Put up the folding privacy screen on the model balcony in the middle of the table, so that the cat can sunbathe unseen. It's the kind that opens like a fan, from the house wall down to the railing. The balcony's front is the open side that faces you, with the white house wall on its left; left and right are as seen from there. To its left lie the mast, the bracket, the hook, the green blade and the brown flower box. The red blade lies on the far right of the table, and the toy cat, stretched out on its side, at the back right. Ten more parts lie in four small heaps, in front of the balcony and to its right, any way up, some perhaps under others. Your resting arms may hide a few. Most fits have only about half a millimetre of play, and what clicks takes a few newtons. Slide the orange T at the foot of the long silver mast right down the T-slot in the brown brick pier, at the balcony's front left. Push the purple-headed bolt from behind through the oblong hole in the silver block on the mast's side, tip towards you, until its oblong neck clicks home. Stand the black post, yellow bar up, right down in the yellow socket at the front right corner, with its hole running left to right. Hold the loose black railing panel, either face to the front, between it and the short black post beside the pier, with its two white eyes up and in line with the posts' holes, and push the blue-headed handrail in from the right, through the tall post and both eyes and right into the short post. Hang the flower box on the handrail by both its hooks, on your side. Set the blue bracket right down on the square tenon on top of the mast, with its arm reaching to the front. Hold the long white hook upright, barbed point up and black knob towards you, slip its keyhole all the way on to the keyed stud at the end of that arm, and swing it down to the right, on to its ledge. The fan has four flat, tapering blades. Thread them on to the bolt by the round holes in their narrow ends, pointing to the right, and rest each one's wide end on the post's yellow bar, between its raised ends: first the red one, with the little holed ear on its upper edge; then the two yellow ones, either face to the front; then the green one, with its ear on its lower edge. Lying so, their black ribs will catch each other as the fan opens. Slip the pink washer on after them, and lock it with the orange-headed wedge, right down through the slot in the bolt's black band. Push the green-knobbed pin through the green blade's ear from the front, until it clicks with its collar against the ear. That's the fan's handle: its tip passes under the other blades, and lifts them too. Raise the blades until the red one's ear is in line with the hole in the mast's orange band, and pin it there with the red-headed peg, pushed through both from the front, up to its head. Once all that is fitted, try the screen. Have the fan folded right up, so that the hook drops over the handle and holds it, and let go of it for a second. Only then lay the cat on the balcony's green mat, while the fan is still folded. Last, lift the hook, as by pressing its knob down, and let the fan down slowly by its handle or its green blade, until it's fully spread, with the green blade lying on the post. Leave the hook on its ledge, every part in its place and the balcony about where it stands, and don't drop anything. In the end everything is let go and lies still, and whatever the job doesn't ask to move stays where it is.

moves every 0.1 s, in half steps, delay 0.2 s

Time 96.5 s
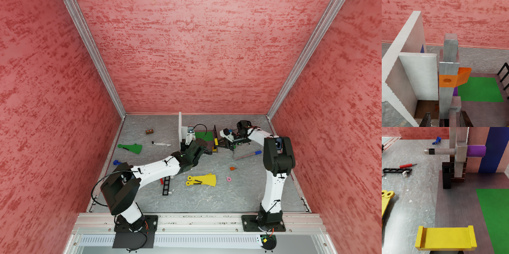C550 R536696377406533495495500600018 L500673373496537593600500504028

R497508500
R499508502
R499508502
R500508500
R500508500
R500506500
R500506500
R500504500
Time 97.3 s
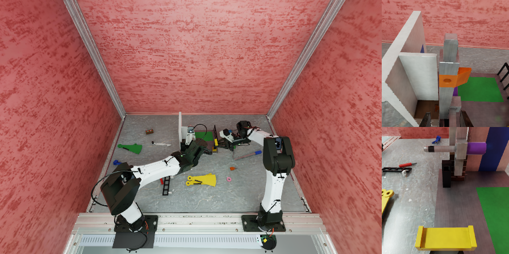C550 R536697378406534496495500600018 L500673373496537593600500504028

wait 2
R503500503501502498490 L500508497496502505500
R505496504502502501490 L497514495495504509500
R505496504502502501514 L500504482490512518500
R504496501502500501507 L504492469485518527500
R504496493499498502505 L498482453480524535500
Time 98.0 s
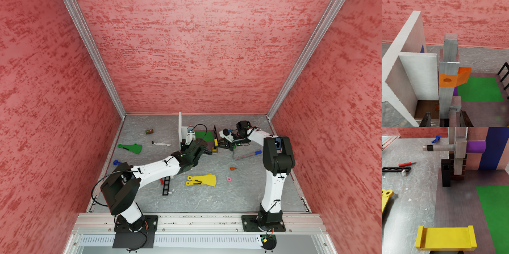C550 R536697378406534496496501600018 L500673373496538593600501504028

R503494487 L493472444478528537500
R520486486499496502500 L478480455476526540500
R539480483 L466498465476524543500
R562470499492502501500 L463532473471524546507
R581468507482508500500 L464556474469526547507
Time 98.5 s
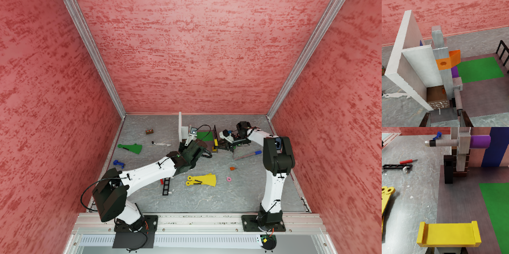C550 R537698377407537495495500600025 L498669365501548588597521488028

R564474506482508500500 L470548482476520537500
R545484500474510496500 L470550479474522536500
R531494495464512493500 L467554477471526539500
R527498502457518489500 L461558474467530541508
R530500508452522488500 L460560470466532542508
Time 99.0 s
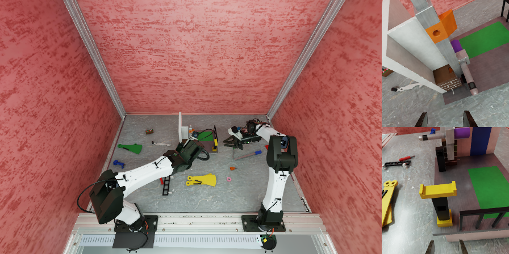C550 R550696379408540497502512599025 L493677361500560580587539471035

R536502510451528486500 L462556464466532539508
R538502512449530485500 L463556463466534539500
R536502510449530485500 L462554459466534536506
R536502510451530486500 L460554457464534535500
R539502510451532486500 L459552453463536534507
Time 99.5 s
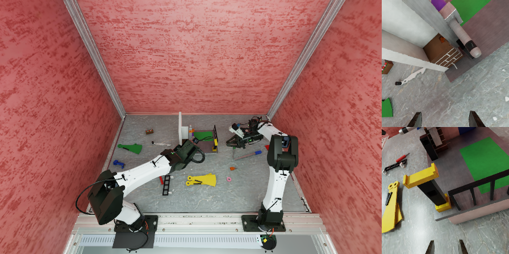C550 R555698380413549497516534593025 L488685357498572569572549451047

R540502509451534486500 L459550453461536532505
R540502509451534486500 L458550448460538531507
R539500507452536488500 L456550443458538530505
R539502507454536486504 L458548439456540526507
R540502506454536486500 L457546436456540523505
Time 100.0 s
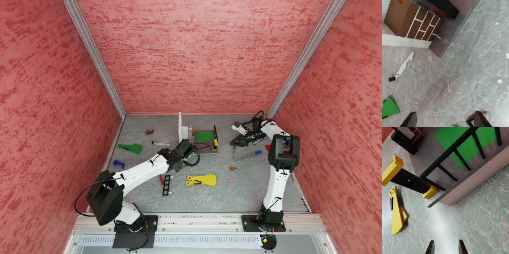C550 R562701382419559498540557572025 L481694350496585552548547426058

R542500507455538487500 L457540433456542520507
R540500506455538487500 L458538429455542519505
R541500504458540487500 L459536425451542516507
R541498504458540487500 L461534423451542513505
R543498503459540486500 L460532418451542510507
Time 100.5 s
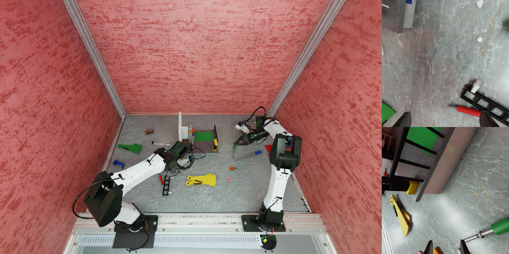C550 R570703383426567499560567545028 L474700342495594533524533409068

R544496504461540487500 L461528413448542508505
R543498503461542487500 L464522416452536503507
R544498501461542487500 L466518423455530503505
R544498501461542487500 L474514438465522501500
R544498501462542486500 L483508453475514502500
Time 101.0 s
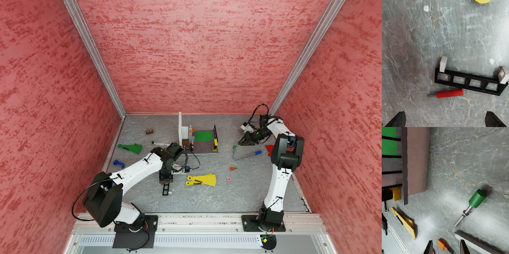C550 R578704383434575499574566512028 L468704332495599511503512401079

R544498498464544487505 L489506464482508500500
R544498496465544485505 L489504470484504500500
R545496497465546485500 L490504472486502501500
R547494498468546485500 L490504475486500501500
R547494498468546485500 L491504479489500501500
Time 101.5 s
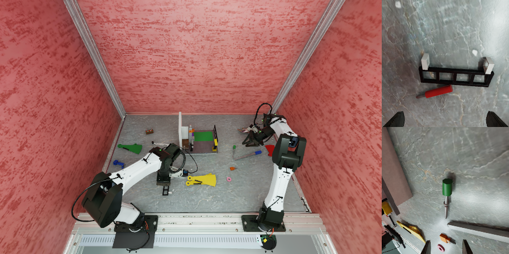C550 R585705383441581498580558482032 L467704329496600506497506400079

R546496495468546485500 L495502485492500501500
R546496495468548485500 L498502490
R546496493468548485500
R546494493469548484500
R549494492471548485500
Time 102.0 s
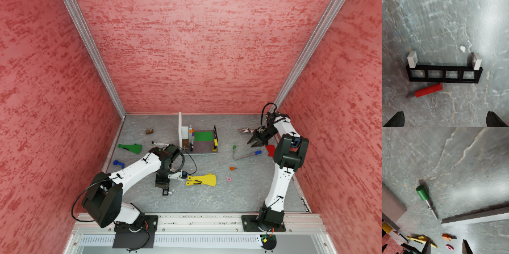C550 R593706383450586497576542451032 L466705326496600500497500400079

R548494491472548483500
R549494490472550483500
R547494488472550483505
R547492488475550483505
R535492491481536489500
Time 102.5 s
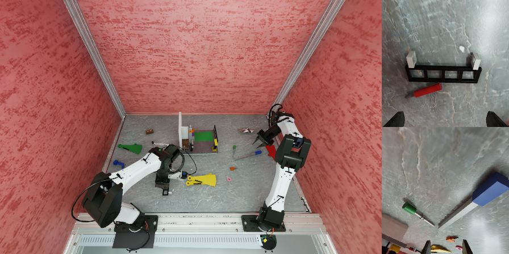C550 R601706381459591495562524425033 L466705326496600500497500400079

R532492491482532490500
R529492491485530490500
R529492491485530490500
R525492490488524492500
R524490494490522494500
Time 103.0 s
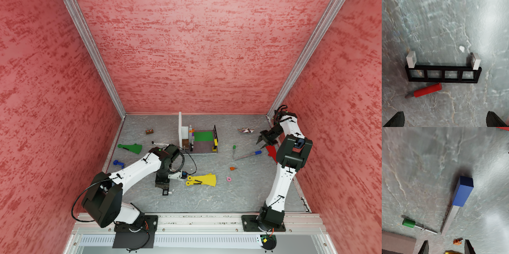C550 R607706380466594493545510411036 L466705326496600500497500400079

R524492494491520495500
R524492494492518493500
R525492493492518493500
R518492495495512496500
R514490496496508499500
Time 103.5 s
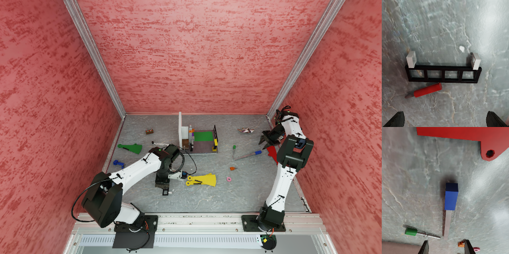C550 R610706380469595492534503406036 L466705326496600500497500400079

R508492497
R507492498
R507492495
R507492495
R505494497
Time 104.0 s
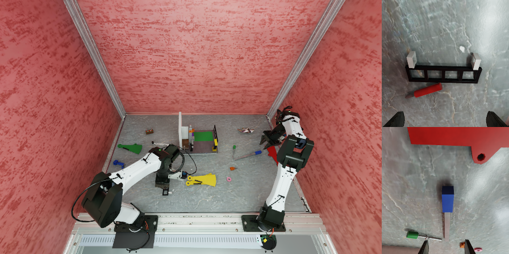C550 R612706380470595491531501405036 L466705326496600500497500400079

R503496497
hold
hold
hold
hold
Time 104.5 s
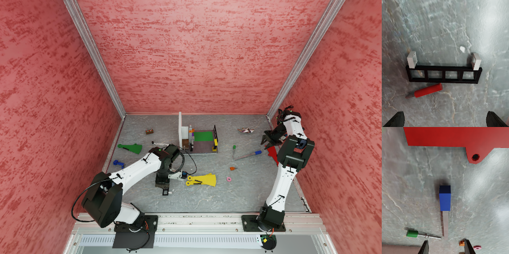C550 R612705379470595491530500405036 L466705326496600500497500400079

hold
R493528508504500501500 L503528508504500498500
R488554514507500501500 L507556514505500497500
R487558512507502501500 L507556514
R486552509506502500500 L502554510503500500500
R486542509507500501500 L501542508503500500500
R485532505 L496536505
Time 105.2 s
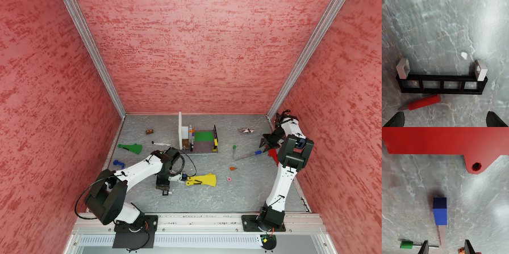C550 R612713378469595489529498404036 L466712326496600500497500400079

R486518507 L496522505
R488506511 L498510506
R488498511 L498504506
R486498509 L496504502
R486498509 L496502505
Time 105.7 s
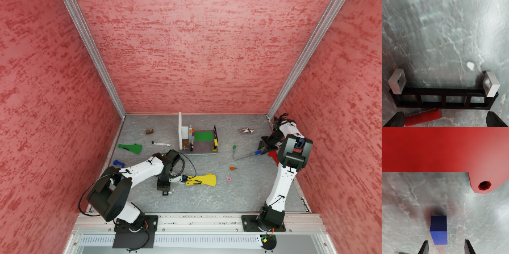C550 R612718378470595490529499404036 L466717326496600501497500400079

R488498511504500501500 L498502506502500501500
R488508508 L499508504
R489516506 L499514504
R489516504 L497514500
R487518502 L497516500
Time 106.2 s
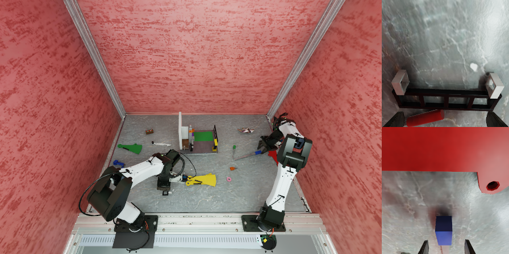C550 R611718379470595491529500404036 L466717327496600502497501400079

R487518499 L499514502
R486520498 L497516503
R489512501 L499512502
R490504505 L497512500
R492498506 L496514499
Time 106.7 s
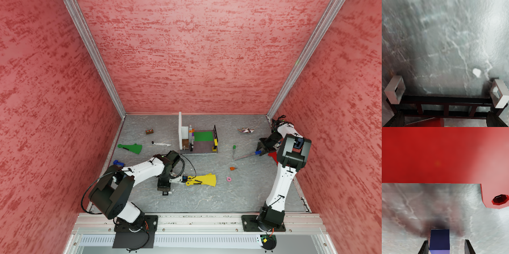C550 R610722377469595490529499404036 L466720327496600501497501400079

R492498503 L494516498497500503500
R492496503 L494512498
R492496503 L497508500
R492496503502498501487 L497504500
R493496502502498501487
